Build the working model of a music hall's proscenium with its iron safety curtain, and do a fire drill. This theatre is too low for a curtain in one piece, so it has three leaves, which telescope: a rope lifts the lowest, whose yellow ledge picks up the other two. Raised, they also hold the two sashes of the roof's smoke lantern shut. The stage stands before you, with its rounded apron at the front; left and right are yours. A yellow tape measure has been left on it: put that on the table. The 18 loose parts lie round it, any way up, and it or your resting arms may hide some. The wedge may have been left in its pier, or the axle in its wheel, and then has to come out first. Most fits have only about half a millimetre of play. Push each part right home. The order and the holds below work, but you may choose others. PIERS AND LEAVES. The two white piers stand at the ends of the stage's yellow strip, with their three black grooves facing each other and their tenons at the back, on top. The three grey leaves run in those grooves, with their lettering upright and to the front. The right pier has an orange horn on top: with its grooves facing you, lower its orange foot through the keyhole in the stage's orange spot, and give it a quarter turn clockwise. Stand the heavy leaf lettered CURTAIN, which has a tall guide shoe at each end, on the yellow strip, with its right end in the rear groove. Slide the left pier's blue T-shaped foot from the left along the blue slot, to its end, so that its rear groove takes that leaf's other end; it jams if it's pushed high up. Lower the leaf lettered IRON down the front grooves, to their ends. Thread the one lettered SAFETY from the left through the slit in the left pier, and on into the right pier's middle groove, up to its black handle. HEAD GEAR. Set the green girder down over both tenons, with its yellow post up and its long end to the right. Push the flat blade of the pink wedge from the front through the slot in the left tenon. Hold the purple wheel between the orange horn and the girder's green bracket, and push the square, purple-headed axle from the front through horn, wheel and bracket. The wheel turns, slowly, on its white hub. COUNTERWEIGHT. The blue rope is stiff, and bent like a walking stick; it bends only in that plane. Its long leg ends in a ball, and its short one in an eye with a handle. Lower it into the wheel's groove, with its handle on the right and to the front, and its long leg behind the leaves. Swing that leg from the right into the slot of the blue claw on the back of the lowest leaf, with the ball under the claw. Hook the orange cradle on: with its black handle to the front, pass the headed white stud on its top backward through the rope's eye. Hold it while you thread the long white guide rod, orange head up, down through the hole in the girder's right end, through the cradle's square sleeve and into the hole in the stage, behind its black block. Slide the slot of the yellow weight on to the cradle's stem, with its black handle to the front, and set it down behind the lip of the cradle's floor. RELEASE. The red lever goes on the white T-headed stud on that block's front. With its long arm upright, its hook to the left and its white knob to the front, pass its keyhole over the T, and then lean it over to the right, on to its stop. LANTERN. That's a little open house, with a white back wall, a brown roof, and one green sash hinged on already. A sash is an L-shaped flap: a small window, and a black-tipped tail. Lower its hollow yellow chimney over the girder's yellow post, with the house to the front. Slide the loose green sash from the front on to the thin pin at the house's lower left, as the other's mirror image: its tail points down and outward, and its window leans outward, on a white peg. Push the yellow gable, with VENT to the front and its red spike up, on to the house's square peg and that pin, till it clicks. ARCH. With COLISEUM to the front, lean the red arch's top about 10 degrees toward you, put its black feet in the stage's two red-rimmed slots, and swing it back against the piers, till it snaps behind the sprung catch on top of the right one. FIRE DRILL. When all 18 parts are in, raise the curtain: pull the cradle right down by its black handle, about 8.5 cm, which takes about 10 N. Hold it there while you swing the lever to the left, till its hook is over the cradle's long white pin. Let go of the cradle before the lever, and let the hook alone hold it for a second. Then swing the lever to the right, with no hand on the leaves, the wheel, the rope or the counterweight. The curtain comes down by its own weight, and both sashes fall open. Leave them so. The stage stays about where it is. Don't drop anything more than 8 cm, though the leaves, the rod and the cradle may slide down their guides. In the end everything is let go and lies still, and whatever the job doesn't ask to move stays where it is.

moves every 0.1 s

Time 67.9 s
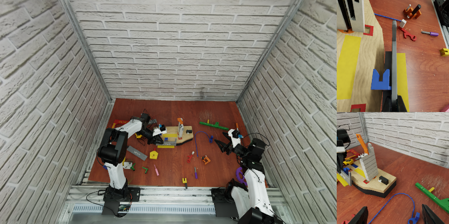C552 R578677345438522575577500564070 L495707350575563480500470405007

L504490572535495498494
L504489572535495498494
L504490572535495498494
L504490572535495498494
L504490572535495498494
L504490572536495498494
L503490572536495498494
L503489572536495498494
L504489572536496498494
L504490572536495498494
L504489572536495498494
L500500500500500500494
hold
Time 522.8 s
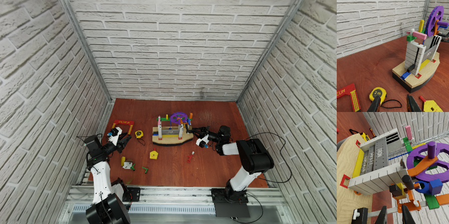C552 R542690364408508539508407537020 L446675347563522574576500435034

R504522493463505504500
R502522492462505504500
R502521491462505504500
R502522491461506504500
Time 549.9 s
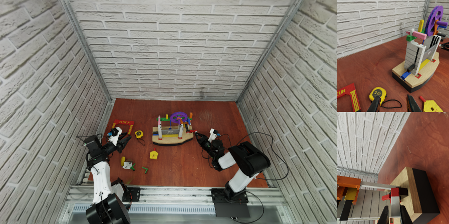C552 R551703366452518586539592502020 L446675347563522574576500435034

R501500501500501500510
R502505501
R502507501498501499500
R502508501497501499500
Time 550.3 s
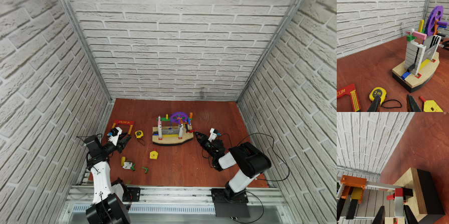C552 R551702366452516586538592504025 L446675347563522574576500435034

R502508501497501499500
R501508501497501499500
R501508501497501499500
R501508501497501499500
R502508501497501499500
R501507501
R501505501
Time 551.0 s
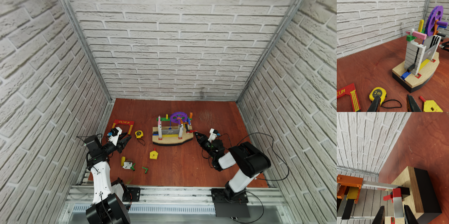C552 R551704366452519586539592502025 L446675347563522574576500435034

R500502501
hold
hold
hold
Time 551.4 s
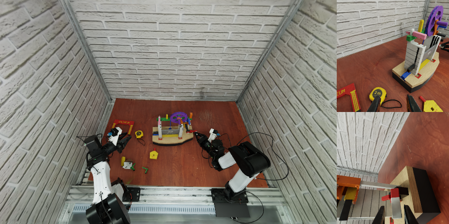C552 R551704366452519586539592501025 L446675347563522574576500435034

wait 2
R504501490499499499500 L499507499492497497500
R508503480498498498500 L498513499485494494500
R511505470498495493500 L498517499479491493500
R512504465499492490500 L497516499476489493500
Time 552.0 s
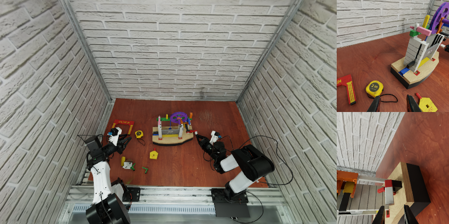C552 R553705361452522585541591499025 L446679347561529574579489440034

R510501467504487483500 L497514500475488493500
R508502469507482478500 L497514499474488493500
R508501471510479473500 L496516498473487494500
R507501471513477471500 L495518497471486494500
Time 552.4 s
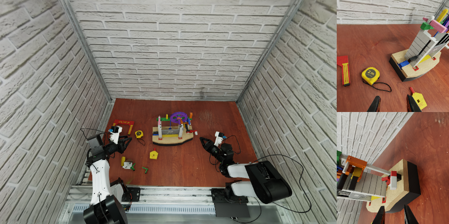C552 R559701355447523582556582513025 L445682347556542571583471453034

R507498471516476469500 L495519495469485495500
R507499471517475468500 L495520494467484496500
R508495472518476468500 L494520491465483498500
R508490475520475469500 L492521489463482500500
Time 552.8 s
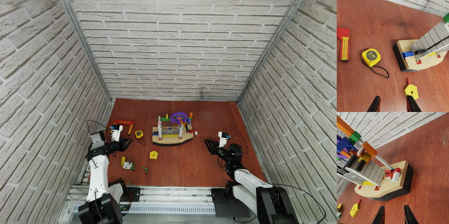C552 R565696349442525577573557537025 L445687346549561562587457474034

R508482478521476470500 L491522487461481503500
R509477479522477472500 L490522485459480505500
R509475480520480475500 L489522483458480509500
R510475482519483478500 L487520482458480512500
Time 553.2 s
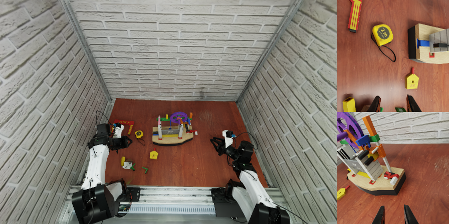C552 R571688347439525575579528555025 L444692345540580545590456500034

R511474487516488482500 L486519482460482517500
R513472492514493486500 L484517481461483520500
R510476494510496491500 L483516481462485524500
R506481495508497494500 L482514481464486528500
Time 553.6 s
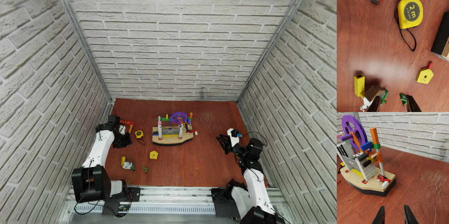C552 R578679347440524577580505560025 L442698343519597512594479527034

R500490494504496497500 L483512483466489530500
R497494494503496499500 L483510484469492532500
R496495495502496500500 L483510485472495532500
R496495495502496500500 L483509486474498532500
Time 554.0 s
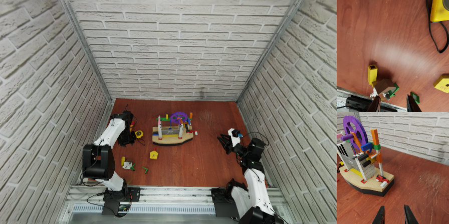C552 R579678346440524577579502561025 L441703343493599485594512532034

R496495496502496500500 L484508486477500531500
R496495496502497500500 L485506488479502530500
R497495497502497500500 L485505488482503528500
R498497497 L485505489483504527500
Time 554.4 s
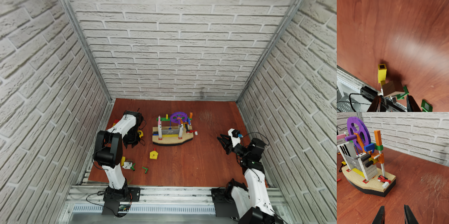C552 R578677346439523576578502563025 L441708342473591470590535526034

R499498498 L486505490485505524500
L487506492487506522500
L487508490488506517500
L487509488490505513500
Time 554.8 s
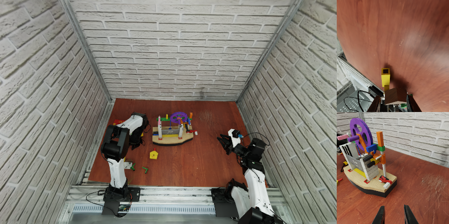C552 R578677345438522575577501564025 L440713342456582463584552517034

L485508484491503510500
L483508480491502508500
L485505483492501507500
L488501488494501507500
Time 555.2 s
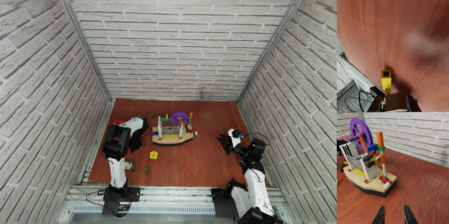C552 R578677345438522575577501564025 L438716338454579460582555514034

L489498492495502506500
L490497492494502506500
L490497491494502506500
L490496490493502506500
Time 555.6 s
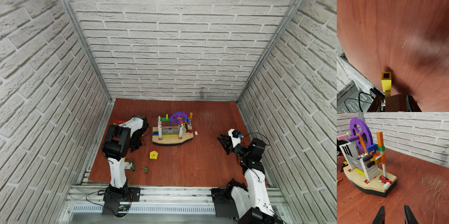C552 R578677345438522575577501564025 L438717339453579461582556514034

L491496490494501505500
L493496491494501504500
L496497493496500503500
L498498496497500502500
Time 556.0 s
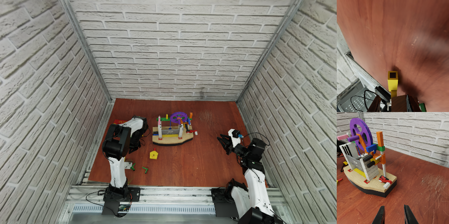C552 R578677345438522575577501564025 L436716337450576458580559511034

L500499498
hold
hold
hold
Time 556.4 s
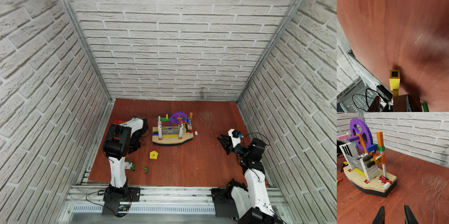C552 R578677345438522575577501564025 L435716336449574457579560510034

hold
L502500501
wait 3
L496507498
L493512495
L492514494
L491515496
L492514499503501499500
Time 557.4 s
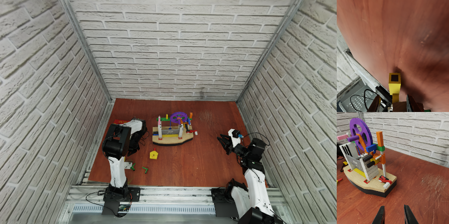C552 R578677345438522575577501564025 L433719333449573454579561510034

L492513500503502499500
L493511500503502499500
L493510502504502499500
L493509502504502499500
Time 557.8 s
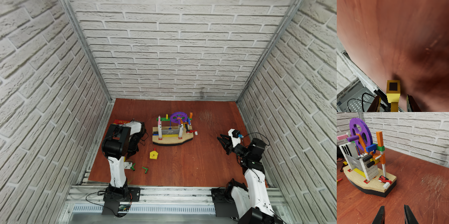C552 R578677345438522575577501564025 L432722332449573455579561510034

L494508502503502499500
L494506502503502499500
L496504503503502499500
L496503503503502499500
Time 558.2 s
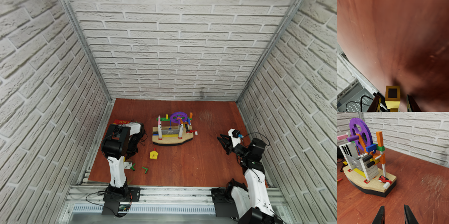C552 R578677345438522575577501564025 L431724331449573455579561510034

L497502504503501499500
L497501503503501499500
L497501503
L498501503
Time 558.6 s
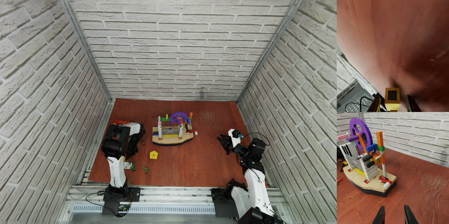C552 R578677345438522575577501564025 L430724331449574455579560510034

L498500503
L499500503
L499500503
L500500502
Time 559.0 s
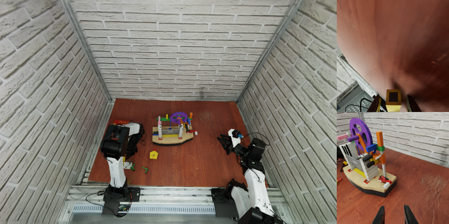C552 R578677345438522575577501564025 L430724332449575457579560510034

hold
hold
hold
L501499500500500500466
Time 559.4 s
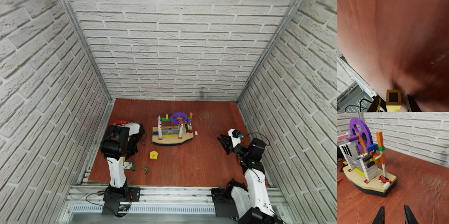C552 R578677345438522575577501564025 L430724332449575457579560510026

L501499500500500500466
L501500500500500500483
L501500500500500500483
L501500500500500500483
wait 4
L499485495497500501490
L497470491495500502490
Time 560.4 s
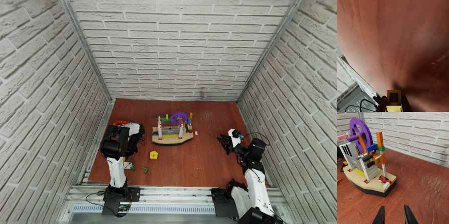C552 R578677345438522575577501564025 L430724332449575458579560510018

L500461498500504503490
L503456506505507503490
L512451519515515504490
L520448528523521505490
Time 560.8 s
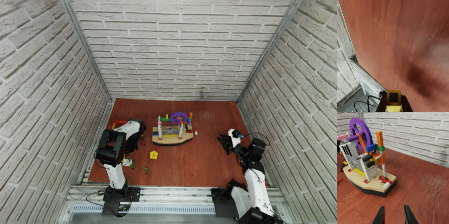C552 R578677345438522575577501564025 L433712335446579471580559510018

L529444534528526505490
L533443538531528505490
L538442540531529505490
L541442542531530505490
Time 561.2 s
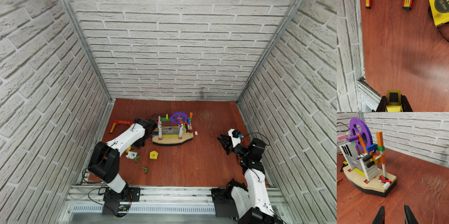C552 R578677345438522575577501564025 L446695344443581514582557504018

L546441544529530504490
L549439544528530504490
L552438544526528503490
L554437543526526502490
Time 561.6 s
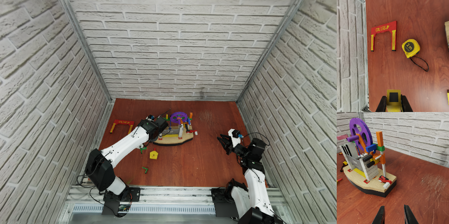C552 R578677345438522575577501564025 L461681353451574546581558493018

L556436543527520498490
L558434542529515493490
L559434542532508483490
L561437542533503475490
